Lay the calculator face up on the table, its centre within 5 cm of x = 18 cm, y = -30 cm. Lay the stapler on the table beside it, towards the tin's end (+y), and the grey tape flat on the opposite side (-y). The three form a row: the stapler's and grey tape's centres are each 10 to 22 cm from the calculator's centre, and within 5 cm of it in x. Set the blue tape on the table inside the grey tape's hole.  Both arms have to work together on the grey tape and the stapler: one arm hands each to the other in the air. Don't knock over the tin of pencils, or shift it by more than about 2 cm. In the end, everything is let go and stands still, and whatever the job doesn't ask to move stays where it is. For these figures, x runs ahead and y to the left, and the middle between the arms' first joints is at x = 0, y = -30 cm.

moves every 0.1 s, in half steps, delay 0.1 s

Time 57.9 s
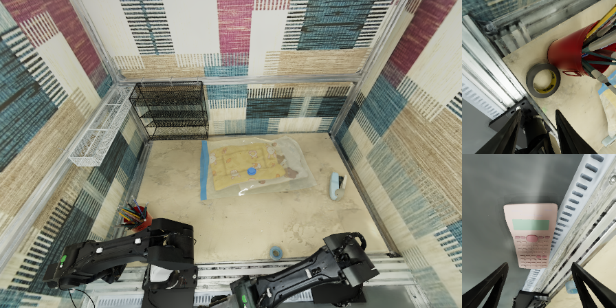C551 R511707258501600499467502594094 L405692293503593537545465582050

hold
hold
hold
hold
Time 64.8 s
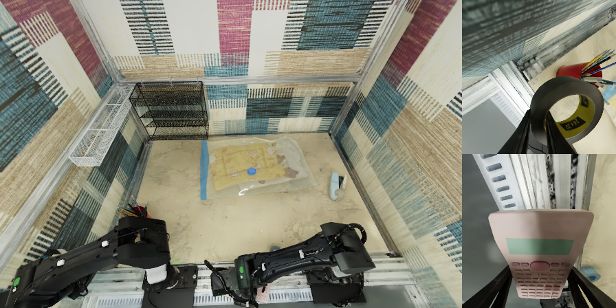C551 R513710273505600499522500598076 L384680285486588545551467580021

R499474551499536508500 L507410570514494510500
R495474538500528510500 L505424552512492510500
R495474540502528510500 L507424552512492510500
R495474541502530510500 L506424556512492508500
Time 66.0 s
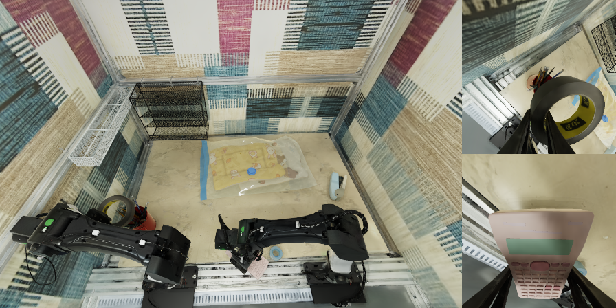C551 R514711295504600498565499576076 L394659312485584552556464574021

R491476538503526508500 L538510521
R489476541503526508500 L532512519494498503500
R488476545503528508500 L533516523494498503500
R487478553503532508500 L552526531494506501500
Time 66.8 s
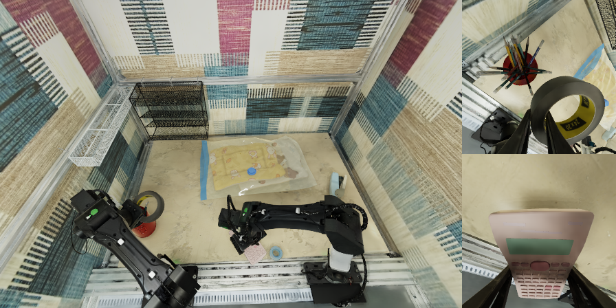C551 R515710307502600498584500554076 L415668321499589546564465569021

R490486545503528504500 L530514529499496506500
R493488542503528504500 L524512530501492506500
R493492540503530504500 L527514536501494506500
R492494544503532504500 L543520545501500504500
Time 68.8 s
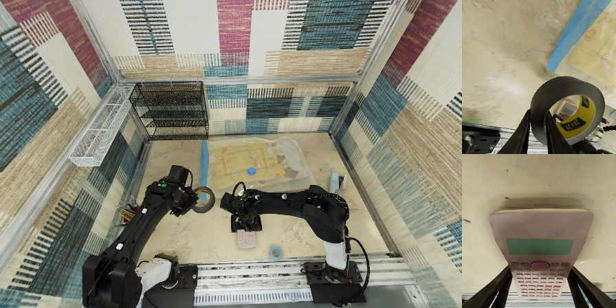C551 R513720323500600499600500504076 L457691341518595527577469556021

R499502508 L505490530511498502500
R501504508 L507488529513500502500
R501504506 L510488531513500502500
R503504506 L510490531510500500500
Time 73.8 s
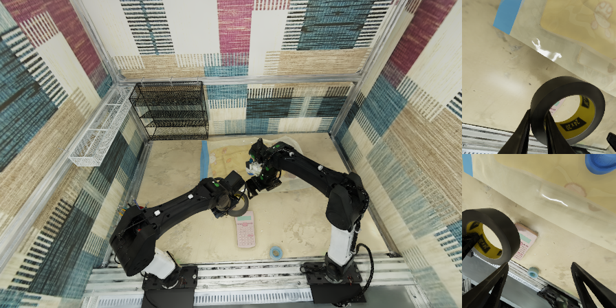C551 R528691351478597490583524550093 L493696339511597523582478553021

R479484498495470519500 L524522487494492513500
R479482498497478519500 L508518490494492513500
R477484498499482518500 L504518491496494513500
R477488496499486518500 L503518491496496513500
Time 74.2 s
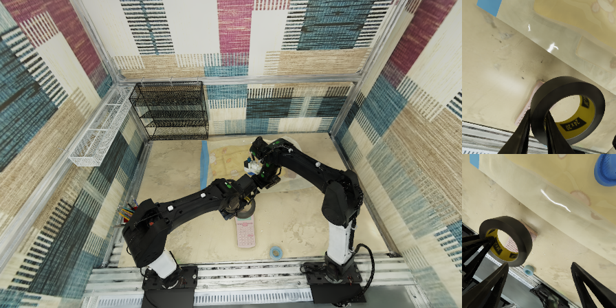C551 R528691353477596486577527558093 L499698338508597523581480555021

R475490496499486516500 L502520489496498513500
R475494498499488516500 L503520491494498511500
R475496498499488516500 L501520492496498511500
R475490498499490516500 L499516492496498511500
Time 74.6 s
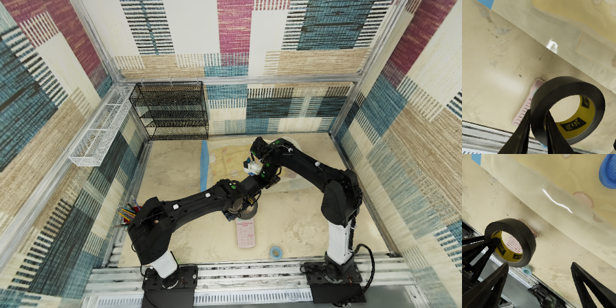C551 R528691353476596485575528560093 L501699338507597522581481556021

R475492496501492516500 L499518492496498511500
R473496497501492516500 L499518494496498511500
R473496497501492516500 L495518495496498511500
R475496494499492514500 L491516494498500511500
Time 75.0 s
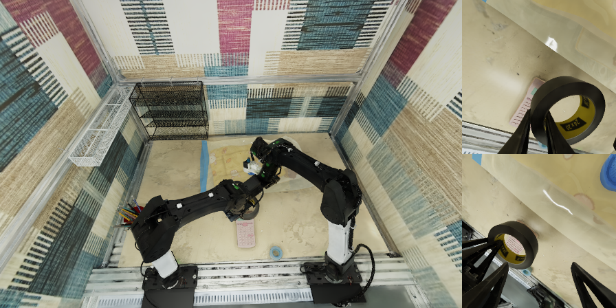C551 R528692353476596485574529561093 L503700337507597522581482557021

R476496492499494514500 L489514494498500511500
R478496492498494513500 L487512494497500509500
R478494492498494513500 L487512494497500509500
R478494492498494513500 L487512494497500509500
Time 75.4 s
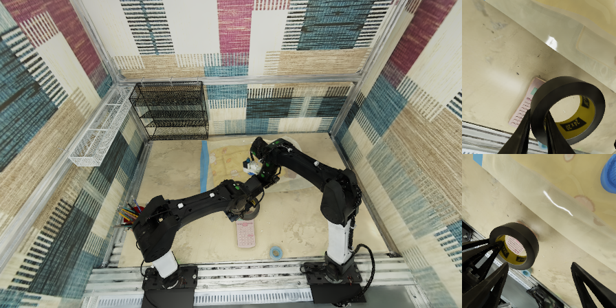C551 R527692353475596485574529561093 L503700337506597522581482557021

R478494492498494513500 L487512494497500509500
R478494492498494513500 L487512494497500509500
R478494492498494513500 L487512494497500509500
R478494492498494513500 L487512494497500509500
R481494493500494512500 L489512494497500509500
R487496496499496508500 L491512496497500507500
R493496497501498506500 L493510495497500507500
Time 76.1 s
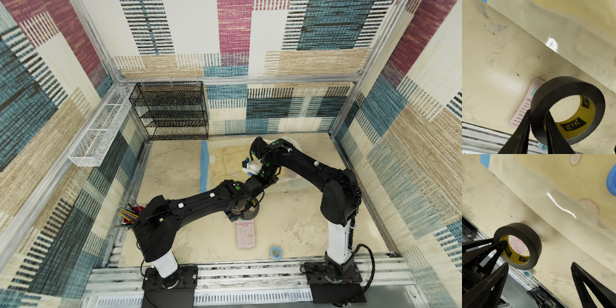C551 R526692353472595483572532562093 L503700337505597522581483556021

R494494499 L495506495
R496494499 L495506495
R496494499 L495504497
R498494498 L495504497
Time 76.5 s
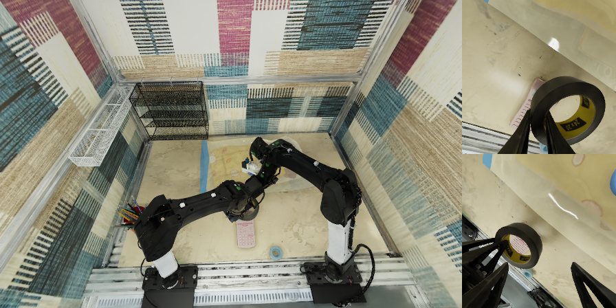C551 R525692353471594483571533562093 L503701337504598522581484557021

R498494498 L495504497
R498494498 L497504496
R498492498 L498504498
R498492498 L496504499
R498492498 L495504497
R498492498 L497502496
R498492498 L497502496
R498492498 L497502496
R495502493500498502494 L498502498
R492510489500498502494 L498502498
R489524482502498502488
R484526480502500502488
R483522483505500503488
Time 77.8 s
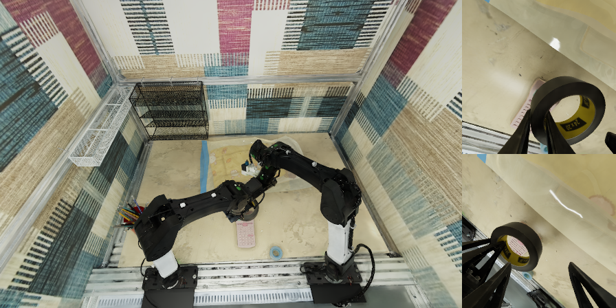C551 R525696351472594481571534562082 L502701337503598521581485557021

R482510491507502505488
R483504497507502507488
R486498499507502507488
R486494499507502507488
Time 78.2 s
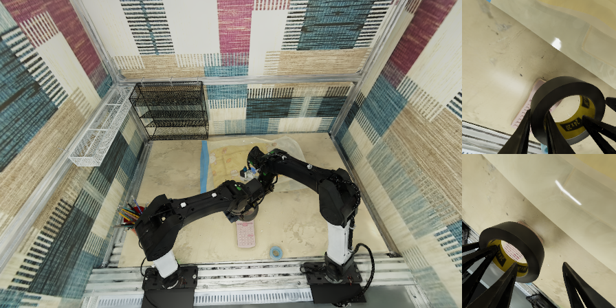C551 R524702348473594480571534562064 L502702337502598521581486557021

R487490496507502505488
R489492496507502505491
R489494494507502505495
R491492496505504503500
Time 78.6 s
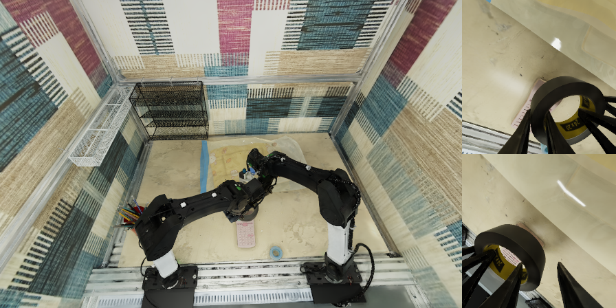C551 R523704348472594481570534563050 L502701337502598521581486557021

R492486499505504503500
R492482501505502503500
R494482501505502503500
R494482501505502503500
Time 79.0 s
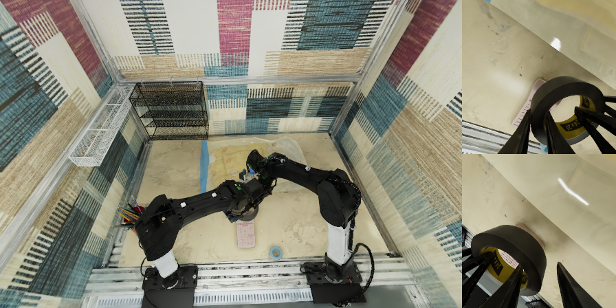C551 R523705347472594481570534562049 L502701337502598521581486557021

R494482501505502503500
R494482499505502503500
R494482499505502503500
R494482499
R496482499
R496482499
R496482499
R496482499
R496482499
R496484499
R496490499
hold
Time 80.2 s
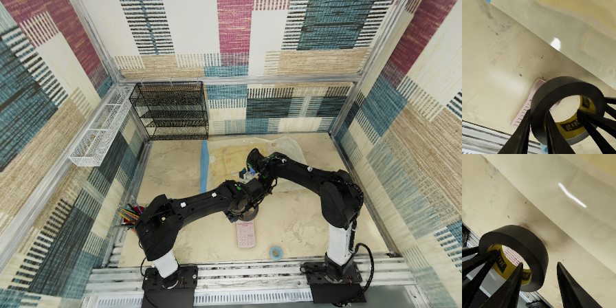C551 R522703347470594483570534563049 L502701337502598521581486557021

hold
hold
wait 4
R502502500500500498494
R502502500500500498494
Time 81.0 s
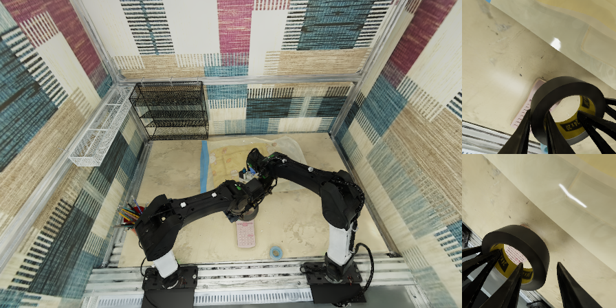C551 R522703347470594483570534562048 L502701337502598521581486557021

R502502500500500500488
R500502500500500500488
R500502500500500500488
R500500502500500500488
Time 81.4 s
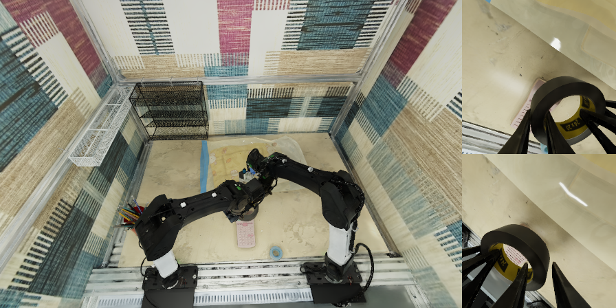C551 R522703347470594483571534562033 L502701337502598521581486557021

R500500502500500500488
R500500502500500500488
R500500502502500500488
R498500502502500500494
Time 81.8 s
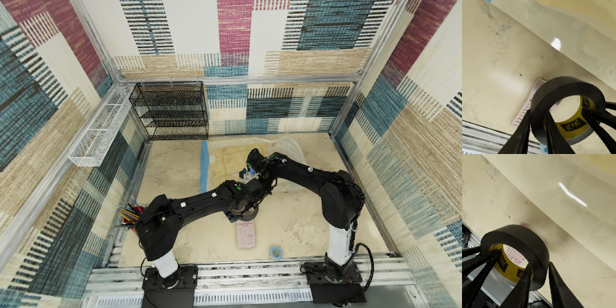C551 R522703347470594483571534562025 L502701337502598521581486557021

R500500502500498500494
R500500500500498500494
R500500500500498500504
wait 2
L500500500500502500540
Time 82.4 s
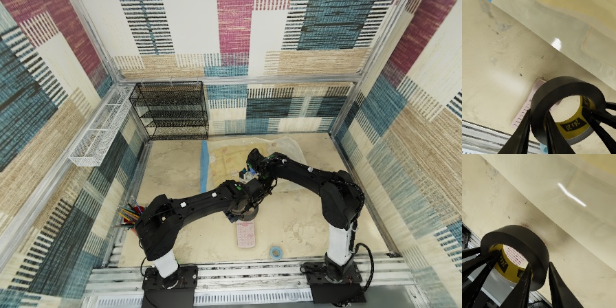C551 R522703347470594484572533561025 L502701337502598521581486558021

L500500500500502500540
L498500500500500500539
L498500498500500500515
L498500498500500500508
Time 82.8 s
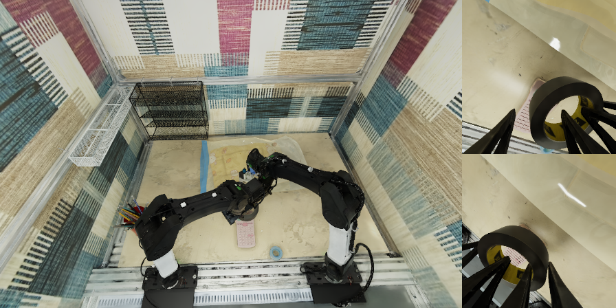C551 R522703347470594484571533562023 L503701337503598521581485557070

hold
L495500497
L495502497
R498500502 L495492497
R498502502 L495484497
R502506502 L498468490498504500500
R504510501 L501456484496508503500
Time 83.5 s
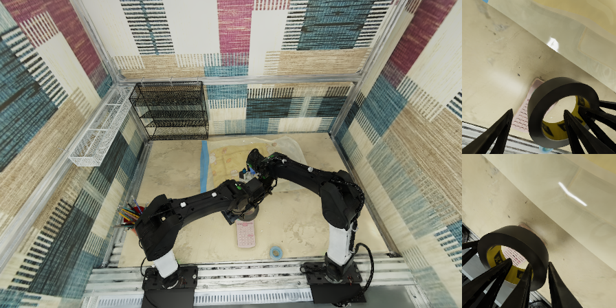C551 R522703347470594483571533562023 L503700338504597522581484557074

R518516497502504500500 L512458463493518505500
R531520490502508498500 L521462447491526508500
R553514480502514498500 L530482428488536510500
R565498478506520499500 L534500419484542513500
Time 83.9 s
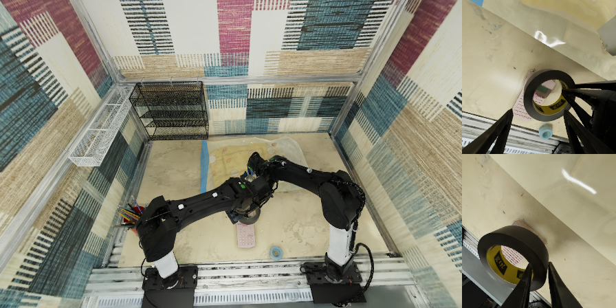C551 R525707344472594481572533561023 L509693334506597522586484548074

R553488492510520500500 L521512435484534511500
R555488492510524498500 L520520440484532511500
R561496487509526496500 L521518439484532511500
R567502480507526495500 L524514441486532511500
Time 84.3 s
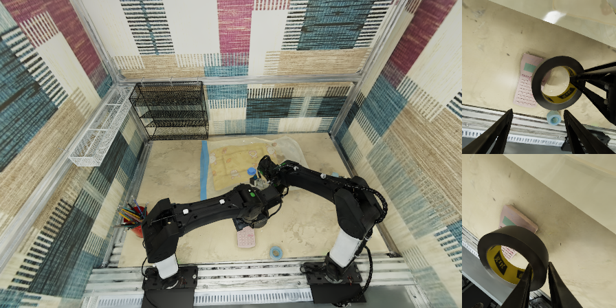C551 R534706340472595484576532556023 L515693325506598518594489532074

R575500478507528493500 L533514433483536509500
R575498478507530495500 L530514431484536511500
R570500481507528495500 L525514438484532511500
R571508479507530493500 L530516431484536511500
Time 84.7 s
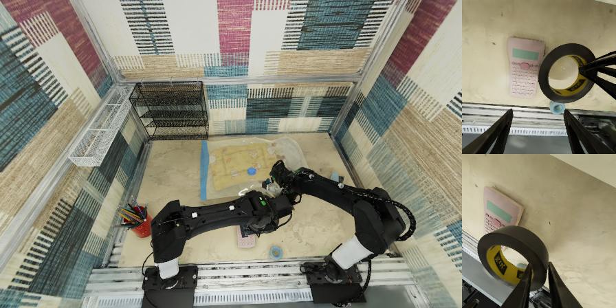C551 R545706334472595489583530547023 L522694317506599513599492514074

R569516479506532491500 L533516427482540513500
R556518484504526491500 L523514439484534511500
R545526492504526491500 L525516435484536513500
R536530498505524493500 L519516436484536513500
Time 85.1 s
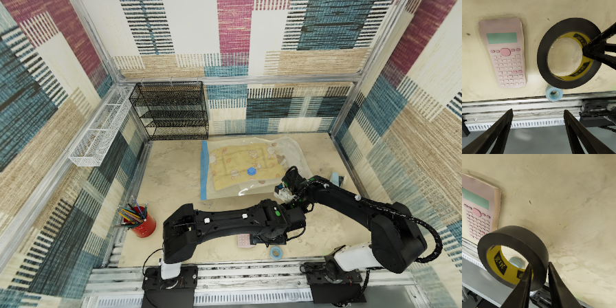C551 R554708328474596493589526537023 L530695308505600508600495495074

R530530499505522495500 L518514444484532513500
R523528504507518495500 L514518445484530513500
R514526512508516497500 L508520452486524513500
R511526514508514497500 L506522456488520512500
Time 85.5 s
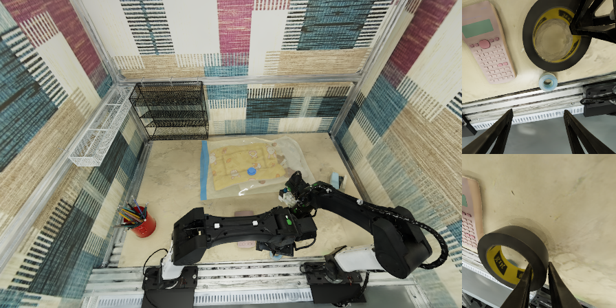C551 R558712326476597494592524531023 L536696301503600504598498479074

R510524512508512497500 L501522461488516510500
R508520513506510497500 L496522468490512510500
R508520511506508497500 L494522477490508510500
R508518511504508497500 L494524479491506508500
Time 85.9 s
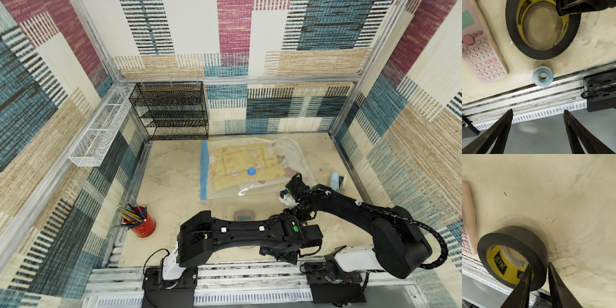C551 R559715326476597496593524529023 L538698296502600502596499471074

R510520508504508497500 L494526479491506508500
R509518506502508498500 L494522479491506508500
R509520506501508496500 L492526481491504508500
R509520506501506496500 L491530483491502508500
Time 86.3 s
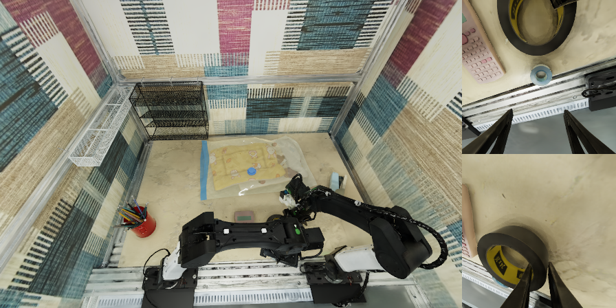C551 R558716327476597497593524529023 L539700295501600501595500468074

R509518506501506496500 L492524487493500505500
R509514504501506496500 L490522488493500505500
R509512504501506496500 L485522486493500507500
R509512504499506496500 L483522487493500507500
